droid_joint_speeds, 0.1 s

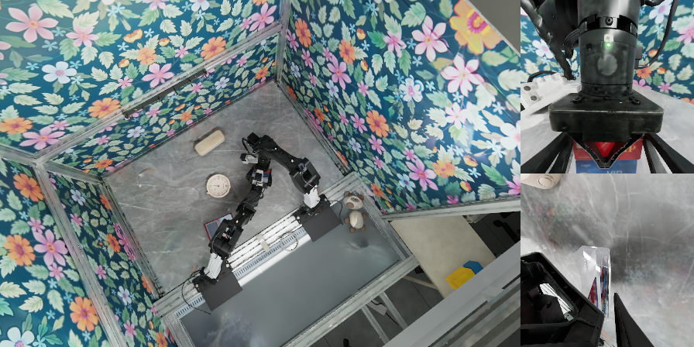R joints 12 110 84 -72 -17 -31, 307 -190 77, -21 25 -95, 64 -70 -32, 24. L joints -62 128 64 61 -15 -2, 301 -189 114, 67 -74 -7, -74 -67 1, 85. Camera 51 -19 1388, 18 -12 -98, -54 -84 0

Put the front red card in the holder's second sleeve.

[0.00, 0.00, 0.06, -0.06, 0.00, 0.00, 0.76, 0.00, -0.01, 0.02, -0.02, 0.01, 0.01, 0.14]
